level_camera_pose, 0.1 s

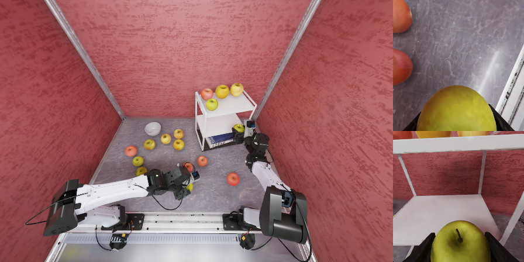R 253 554 482, -24 10 96, 97 2 24, 64. L -46 698 196, 41 89 18, 40 0 -91, 62. Camera 799, 1 77 64, 100 -1 0
R563638370476510596597502524064 L488675299541589518540500409062

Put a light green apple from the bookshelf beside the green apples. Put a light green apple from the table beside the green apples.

R564637367476510597597499524022 L489668300545587521541501409022
